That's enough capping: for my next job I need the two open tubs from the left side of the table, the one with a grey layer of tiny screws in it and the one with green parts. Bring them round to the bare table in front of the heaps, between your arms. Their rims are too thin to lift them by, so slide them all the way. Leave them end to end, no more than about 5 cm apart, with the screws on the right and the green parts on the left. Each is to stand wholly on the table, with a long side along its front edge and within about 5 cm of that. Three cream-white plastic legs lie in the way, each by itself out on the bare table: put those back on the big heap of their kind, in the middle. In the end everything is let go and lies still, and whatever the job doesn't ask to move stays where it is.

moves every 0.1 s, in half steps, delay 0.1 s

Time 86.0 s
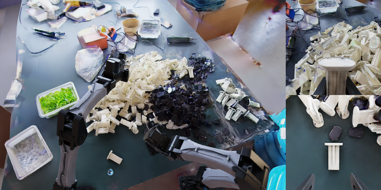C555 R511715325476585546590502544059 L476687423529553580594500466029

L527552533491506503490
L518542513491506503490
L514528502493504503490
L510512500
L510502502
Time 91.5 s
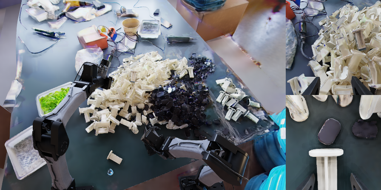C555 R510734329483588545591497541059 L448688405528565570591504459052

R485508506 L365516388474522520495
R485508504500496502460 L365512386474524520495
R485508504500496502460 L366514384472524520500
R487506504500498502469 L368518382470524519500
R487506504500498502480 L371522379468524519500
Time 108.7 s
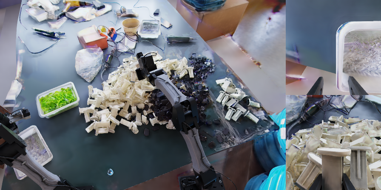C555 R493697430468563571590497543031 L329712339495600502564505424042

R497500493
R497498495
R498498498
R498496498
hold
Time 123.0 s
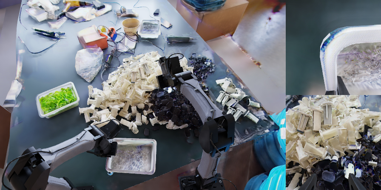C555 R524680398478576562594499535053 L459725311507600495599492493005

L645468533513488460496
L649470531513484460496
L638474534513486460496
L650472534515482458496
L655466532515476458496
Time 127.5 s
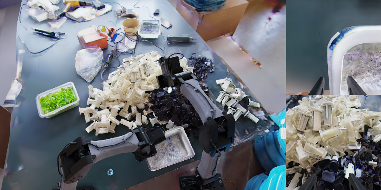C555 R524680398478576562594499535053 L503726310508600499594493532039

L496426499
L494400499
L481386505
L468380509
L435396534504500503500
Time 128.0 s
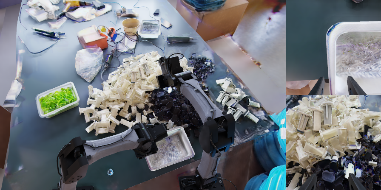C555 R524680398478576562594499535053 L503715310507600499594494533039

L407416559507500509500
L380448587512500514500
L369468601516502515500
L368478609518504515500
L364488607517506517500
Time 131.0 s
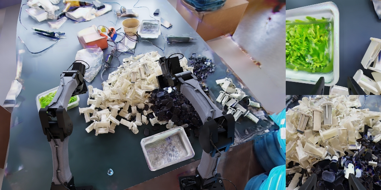C555 R524680398478576562594499535053 L398712400462589524586524546039

L497502506
L498504500
L499506496
L499506496
L499506494
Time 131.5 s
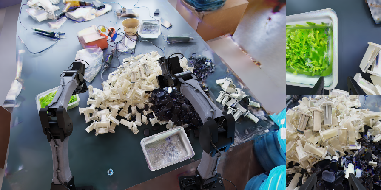C555 R524680398478576562594499535053 L398711402461588527586523546039

L499506494
L501506494
L501506494
L501506494
L501506494
L501504496
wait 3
L491518515504498499500
L480534531508498499500
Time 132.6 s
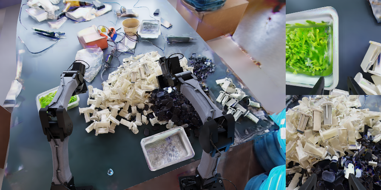C555 R524680398478576562594499535053 L398712401461588526586524546039

L474548534508498499500
L473558530
L475556514498500500489
L481550507496502499489
L489532506498504498493
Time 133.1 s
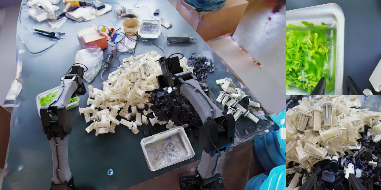C555 R524680398478576562594499535053 L393721404460588526584524548035

L497518506
L503506509
L506502511
L507502509
L507502507
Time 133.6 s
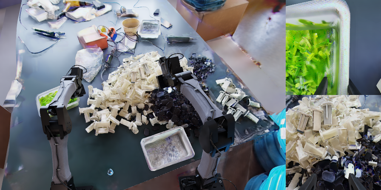C555 R524680398478576562594499535053 L390724404460588524584525548028

L507502507
L507502505
L506502503
L504502503
hold
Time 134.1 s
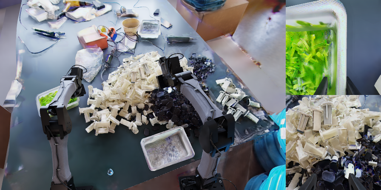C555 R524680398478576562594499535053 L391724404461589525585524547028

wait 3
L500496502
L500496502
L500496502
L500496502
hold
L500496502
hold
L500496502
L500496502
hold
hold
L500496502500500500472
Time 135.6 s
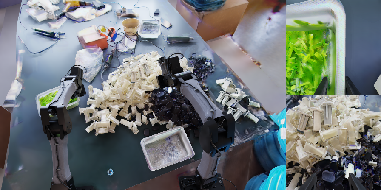C555 R524680398478576562594499535053 L391725405462589525585523547028

L500502500500500500472
L500504498498500502490
L501504496
L501504496
L501504496
L485512469487494504496
L469516444478490508496
L468518440476490508496
L460518414472490509496
L453520384466492510496
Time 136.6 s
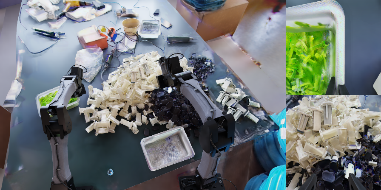C555 R524680398478576562594499535053 L391724405462589526585523547004

L452520386466492510496
L454520364464492508496
L460524353467496504496
L463520362465494504496
L470522357465494502496
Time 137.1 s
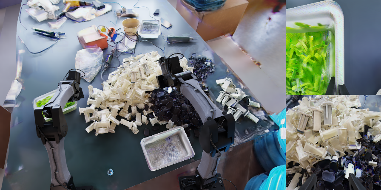C555 R524680398478576562594499535053 L389724396461588526585525546005

L481516359469496501496
L491516338470496499496
L498520333468494497496
L494514355472492497496
L505508339472492497496
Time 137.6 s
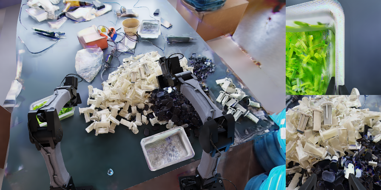C555 R524680398478576562594499535053 L388725385461589524586525544005

L512506358472488495496
L521508368478488496496
L526504358478486496496
L529504363480482497496
L536502370482482497496
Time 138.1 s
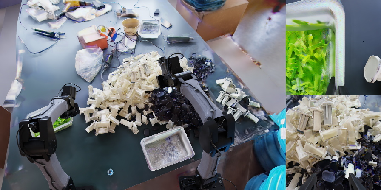C555 R524680398478576562594499535053 L389725370462590521585525546005

L542502375484482497496
L544504376484482497496
L545498378484482497496
L545498380486482498496
L545496380486482498496
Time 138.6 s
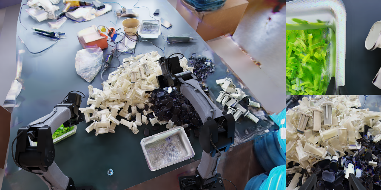C555 R524680398478576562594499535053 L398725356463591518583524551005

L544494382488482498496
L542498383488482500496
L542500385490482500496
L540498387492484501496
L538500385492484501496
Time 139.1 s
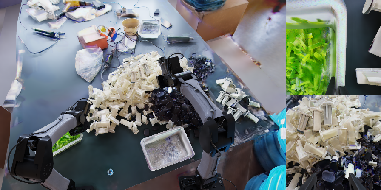C555 R524680398478576562594499535053 L408725344463592516581523554005

L536496382492486501496
L534494382490486500496
L533496380491488503496
L529500379491492503496
L525498378493504505496
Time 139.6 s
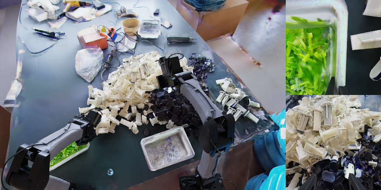C555 R524680398478576562594499535053 L419725333465592517582522553005

L521500378495512505496
L519496402502520502496
L516496428508524499496
L525498449515526494496
L541498462518532491496
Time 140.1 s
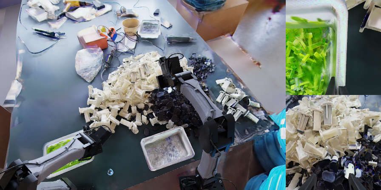C555 R524680398478576562594499535053 L430724317470592526592520535005

L558496469520534487496
L574490480523534484496
L572486496524526480496
L579488501524522478496
L588488505524518478496
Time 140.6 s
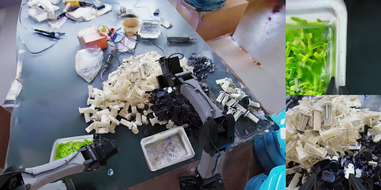C555 R524680398478576562594499535053 L440725308478592533597520510005

L582486510522512475496
L590486517522506475496
L610482519518502468496
L633478519516502466496
L637482515512498464496
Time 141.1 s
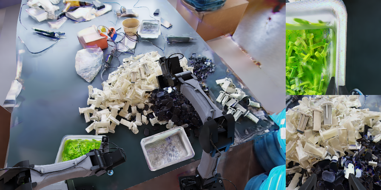C555 R524680398478576562594499535053 L449725307480590540597522498005

L626484513509494469496
L618486512509488471496
L620484510507486471496
L621482506505484470496
L618482500503480472496
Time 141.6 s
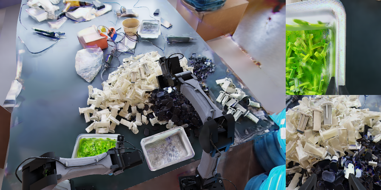C555 R524680398478576562594499535053 L468725308483589541598520498005

L615484493500478474496
L607492482496474475496
L596496470493470479496
L578498457489462484496
L564498446486456487496
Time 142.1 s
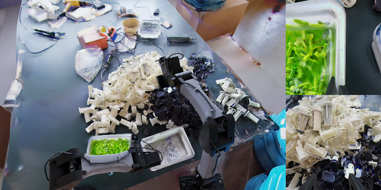C555 R524680398478576562594499535053 L485725308480589540598519505005

L543498438483448491496
L522500431483444495496
L507504432482444497496
L495506434484446499496
L479502456489458502496
